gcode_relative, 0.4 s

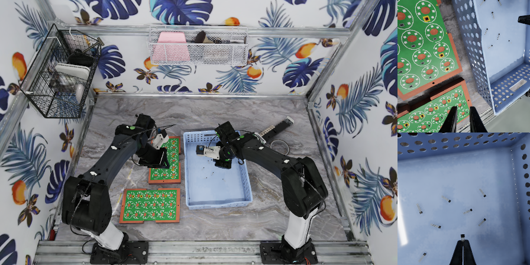R 349 -49 71, 20 32 -93, 98 -13 17, 3. L 288 153 140, -2 -46 -89, -22 -86 45, 15. Camera -110 43 981, 55 -2 -84, 0 -100 2

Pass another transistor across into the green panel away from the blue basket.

T1 G91 G1 X-5.0 Y20.8 Z12.4 A7.1 B-4.0 C-1.0 S0.0
T2 G91 G1 X32.0 Y-30.7 Z16.5 A-10.0 B-3.4 C-4.0 S15.5
